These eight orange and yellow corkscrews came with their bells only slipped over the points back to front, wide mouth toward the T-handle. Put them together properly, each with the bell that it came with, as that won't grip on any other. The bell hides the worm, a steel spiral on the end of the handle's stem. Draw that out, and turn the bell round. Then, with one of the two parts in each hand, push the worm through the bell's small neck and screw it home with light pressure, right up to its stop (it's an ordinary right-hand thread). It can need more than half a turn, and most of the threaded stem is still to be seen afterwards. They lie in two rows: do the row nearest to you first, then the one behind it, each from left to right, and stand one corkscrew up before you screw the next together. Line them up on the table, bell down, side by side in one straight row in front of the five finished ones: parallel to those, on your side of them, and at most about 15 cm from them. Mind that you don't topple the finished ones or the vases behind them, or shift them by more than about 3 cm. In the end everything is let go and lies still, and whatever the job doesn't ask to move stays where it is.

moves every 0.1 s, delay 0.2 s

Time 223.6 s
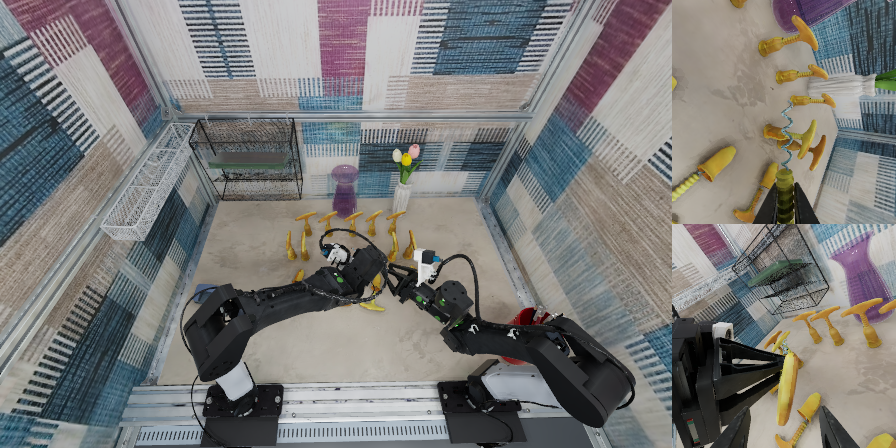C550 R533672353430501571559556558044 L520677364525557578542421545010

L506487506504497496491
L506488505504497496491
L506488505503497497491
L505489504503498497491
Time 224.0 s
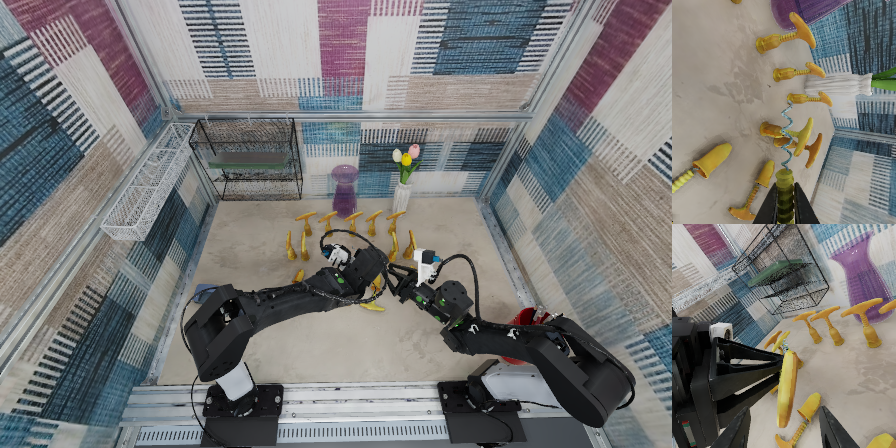C550 R533672353430501571559556558044 L521676364526556579539420544010

L503493503502498498491
L500498501
hold
hold
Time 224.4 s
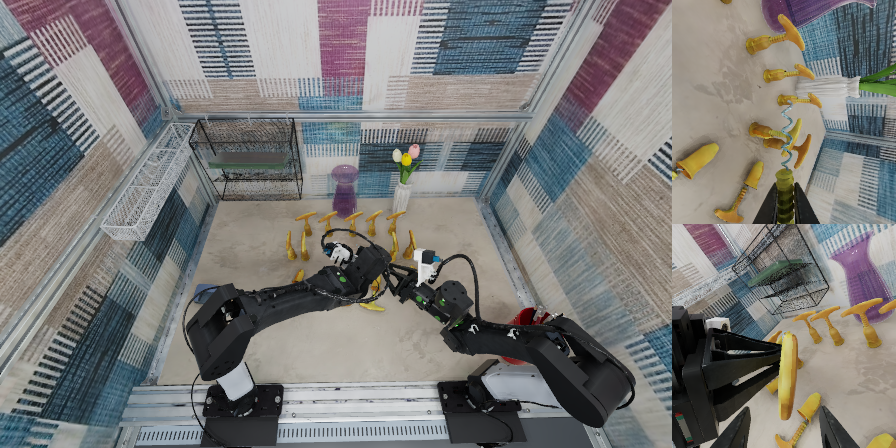C550 R533672353430501571559556558044 L522673365525553581536417543010

hold
L504500496500502500491
L508500493500503500491
L513500487500505500491
L516500484500506500491
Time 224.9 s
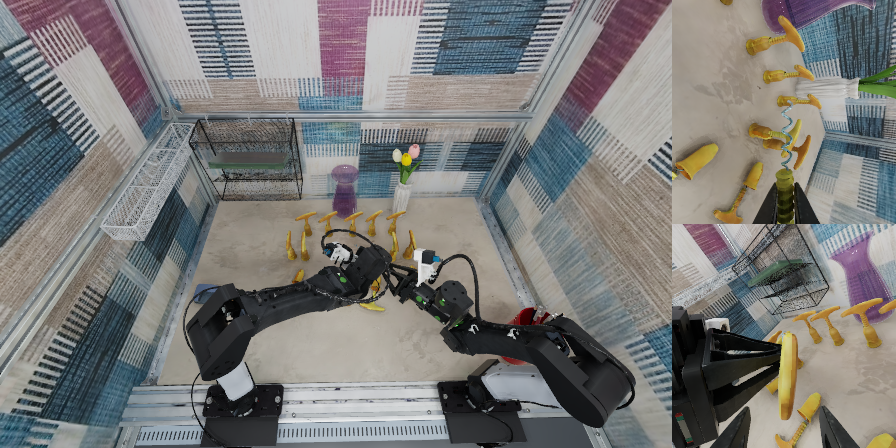C550 R533672353430501571559556558044 L523673364526553581536417543010

L515500484500506500491
L513500487500505500491
R499500500500500501460 L508501492500503500491
R499500499500500501460 L507501493499503500491
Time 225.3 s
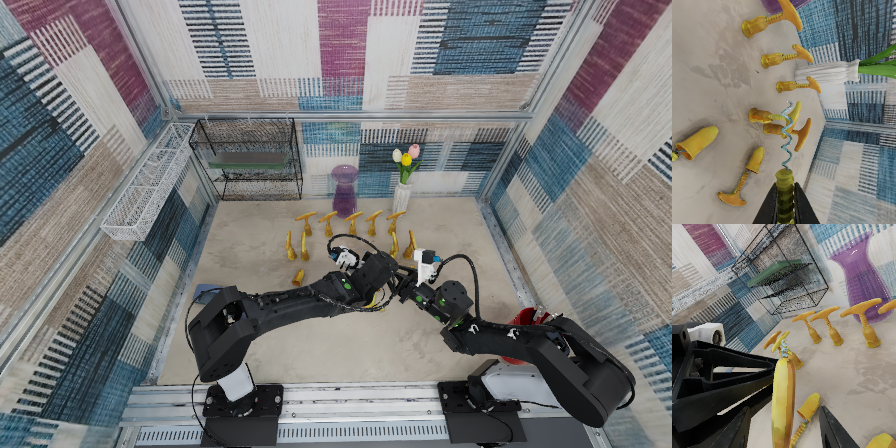C550 R534672353430501571560556558044 L527673360529553580538417541010

R499499499500500501478 L505501496499503500491
R500500499500500500489 L504501497499503500491
R500500499500500500489 L504501497499503500491
R500500500500500500489 L504501497499503500491
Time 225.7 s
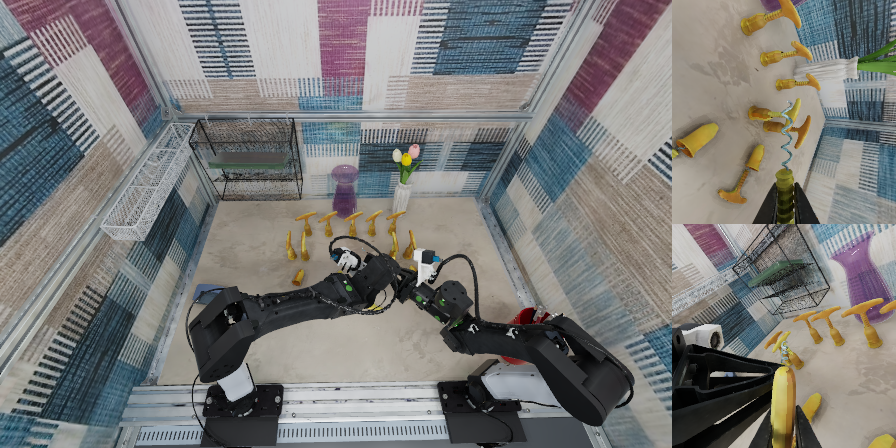C550 R533672353429501571559556558012 L527673359530552580539417540010

L504501497499503500527
L504501497499503500527
L503501498499502500521
hold
L498500502
L497501502
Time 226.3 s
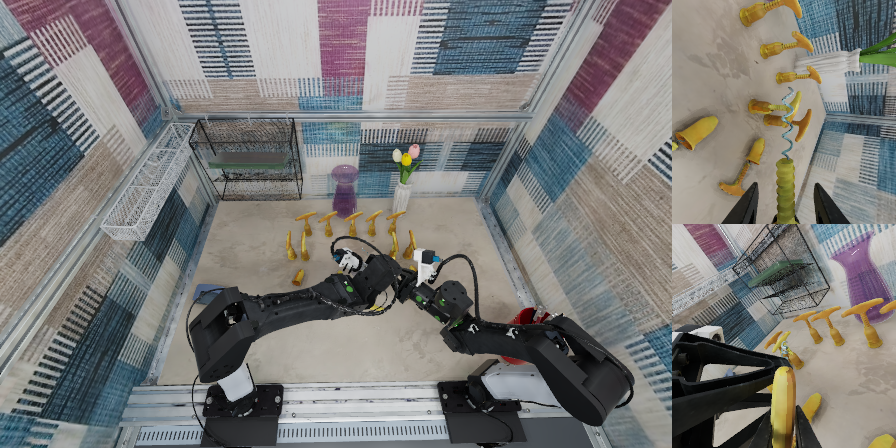C550 R533672353429501571559556558012 L529673357533553578539417540036

L497501502
L489495488501501505500
L481489475501503508500
L471495477503508515500
L462502484506511521500
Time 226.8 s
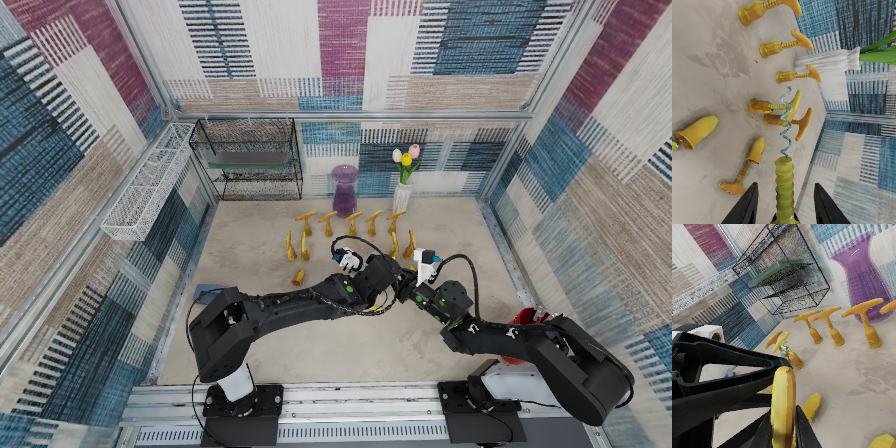C550 R533672353429501571559556558012 L529672356533554577542418539036

R500500500508500492490 L451521498507515530518
R500500499516501484490 L445535506507518537518
R499500499529501472490 L437542511507523540510
R499500499539501462490 L437540512508527540500
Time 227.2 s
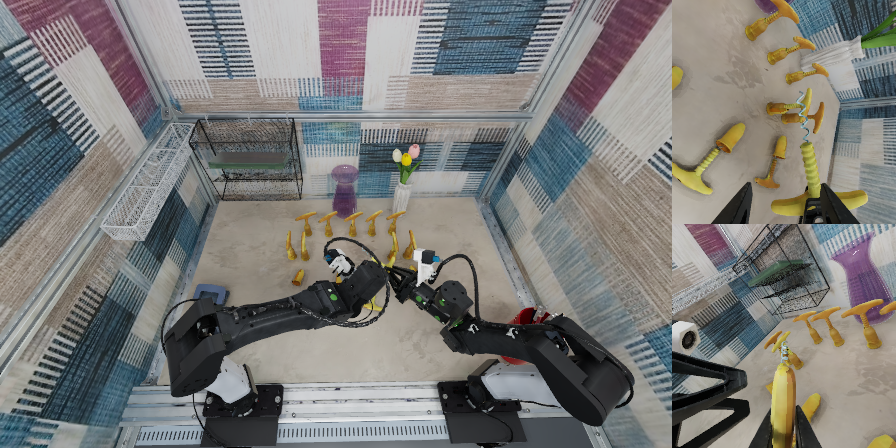C550 R533672353429501571561551560012 L516676353530558576565429528053

R500500499550501452490 L436538512509530539500
R500499499557501445490 L438537512509532538500
R499499499562501440490 L440536512508531535500
R498499498565501437490 L443535512508530533500
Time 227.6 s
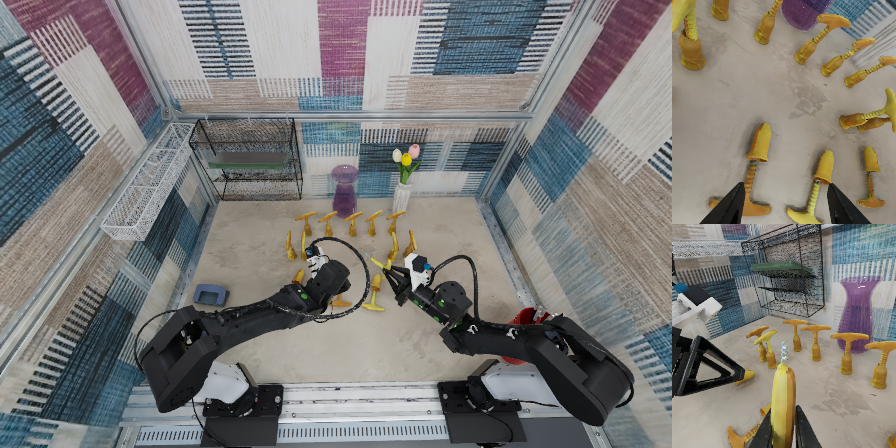C550 R532672353429501571570497571012 L492691358521565573592461508054

R498499498567501436490 L451530510507527527500
R498499498568501435490 L457526508506523523500
R498499499567501436490 L469520505504517516500
R498498498566501436490 L476518502501511511500
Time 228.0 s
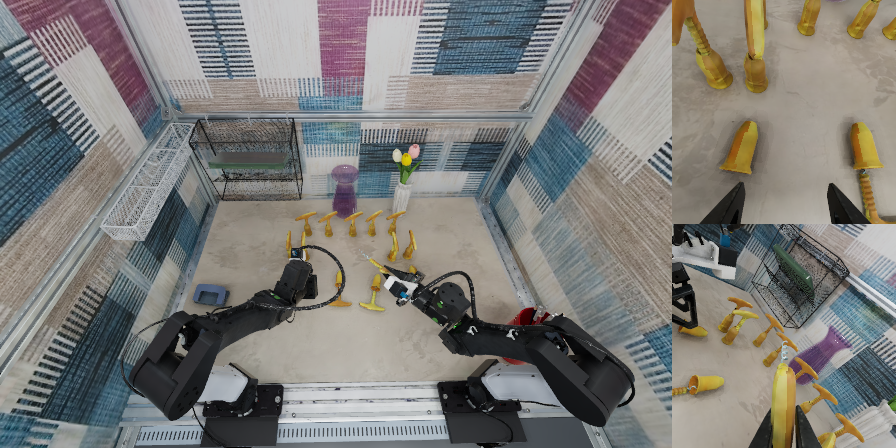C550 R531672351428501570543422546012 L471704362516570570599490487054

R498498499557501445490 L488511499501507505500
R499498499549501452490 L496506498501504502500
R499498500536501466490 L500503497
R499498500525501476490 L500503497
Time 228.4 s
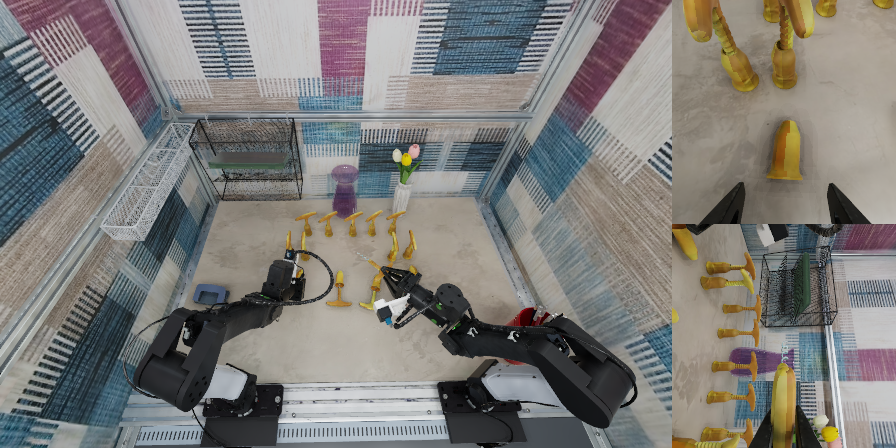C550 R529672350428502569491401493012 L465707363515570569598500479054

R500498501515501486490 L500504496
R500497501509501492490 L499504496
R501497501505501495490 L499504497
R501498501503500497490 L500501498
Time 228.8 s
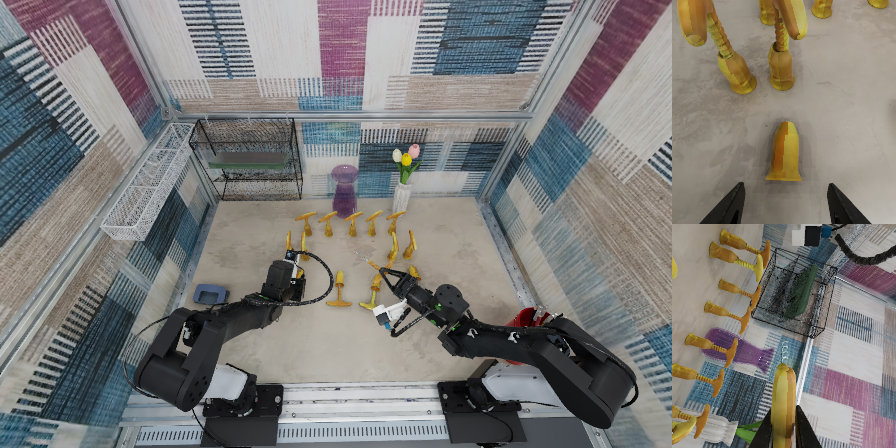C550 R529672349428502570473407475012 L465708363516570570597500478054

R501498501502500498490 L500500500
R500498501
R500498501
R500498501
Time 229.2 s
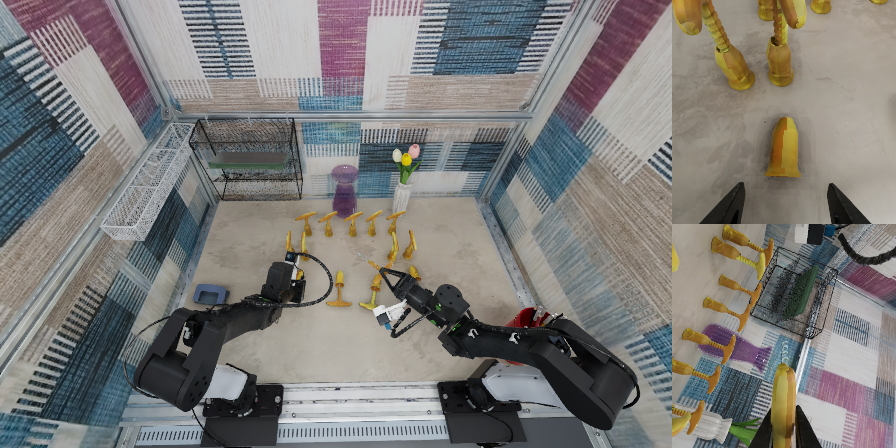C550 R529672349428503570471408473012 L465708362516570570597500477054

hold
hold
hold
L504508516502504499500
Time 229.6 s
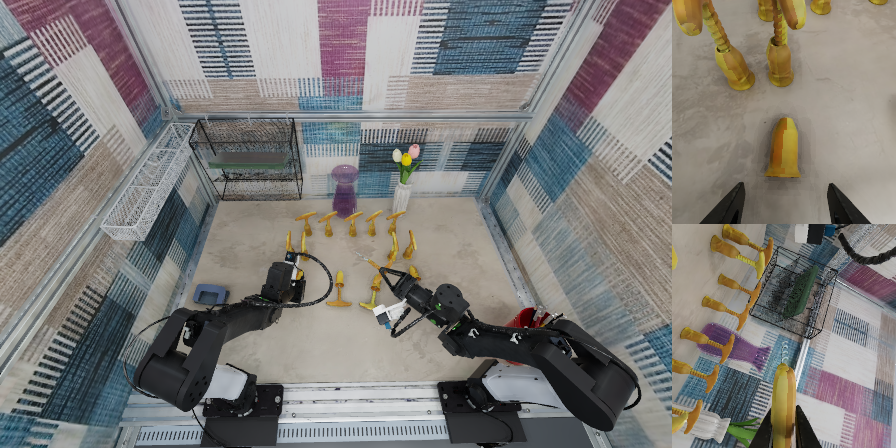C550 R529672350428502570470408473012 L465708362516570570597500477054

L509515533505507498500
L508523534503506499500
L508516533504505499500
L508504526506504499500
L506505518504502499500
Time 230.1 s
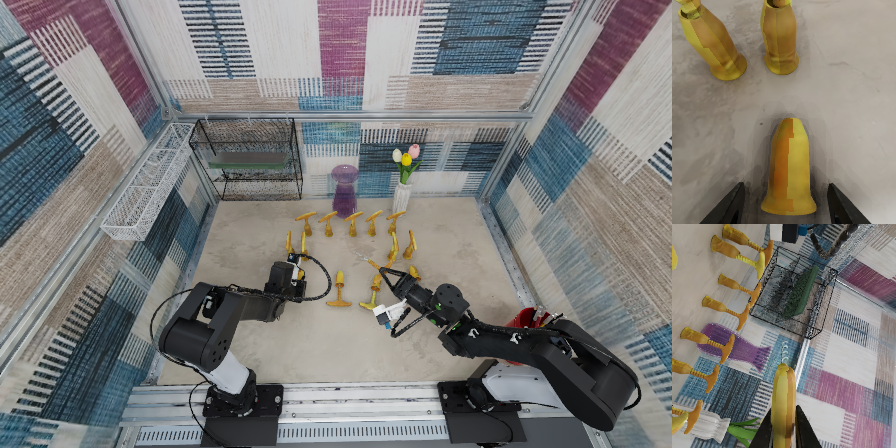C550 R529672350428502570470408473012 L466719368518572566597499474054

L504505508501502500460
L502506503499501501460
L501507498497501501465
L500509495495501502473
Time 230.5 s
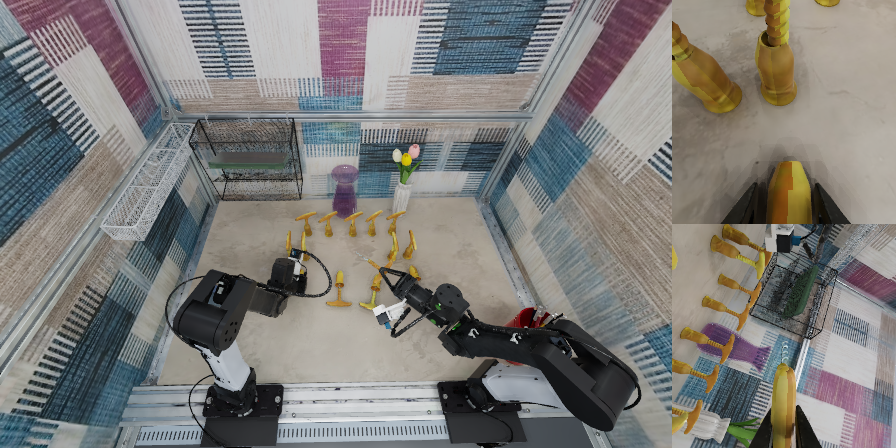C550 R529672350428502570470408473012 L467719372520568570596499474029

L500503494495501502473
L499496493495501502473
L498492487496501501490
L497489483499501501490
